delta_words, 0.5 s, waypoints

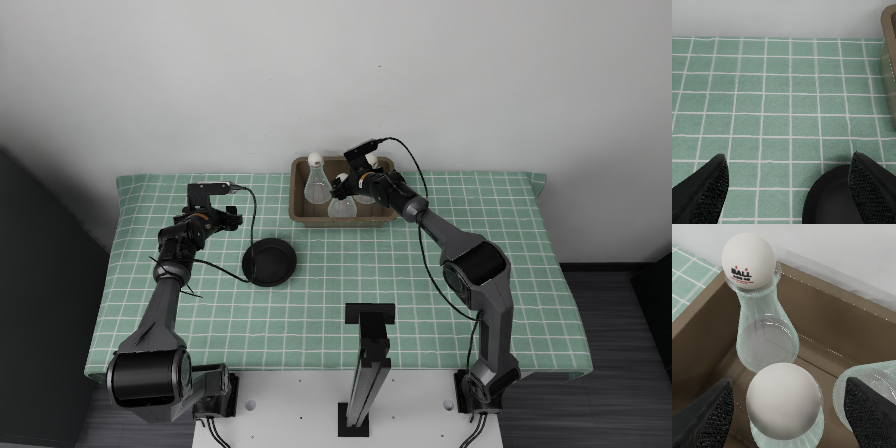R 28 841 653, -38 68 62, 85 0 52, 64. L -276 799 521, 1 71 71, 100 -2 1, 68. Camera 1013, 0 85 52, 100 0 0

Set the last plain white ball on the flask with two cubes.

R right 25 up 52 near 46 ccw 1 open 6 L right 0 open 1
